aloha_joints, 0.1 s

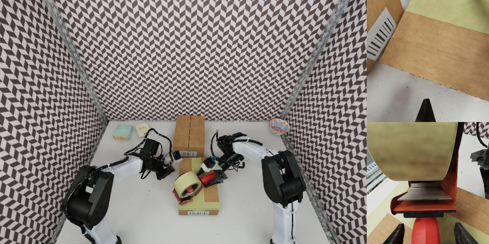R joints 21 118 88 -76 -61 -109, 266 -40 131, -45 76 -47, 86 50 -1, 58. L joints -19 100 58 -19 29 44, 344 102 68, 23 -60 -77, -94 -34 -1, 0. Camera -91 28 856, 70 3 -72, 2 -100 -1
[-0.327, 1.738, 1.006, -0.339, 0.511, 0.775, 0.00, 0.371, 2.068, 1.539, -1.322, -1.062, -1.901, 0.62]

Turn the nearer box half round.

[-0.327, 1.740, 1.006, -0.342, 0.510, 0.776, 0.01, 0.357, 2.079, 1.560, -1.356, -0.969, -1.913, 0.64]
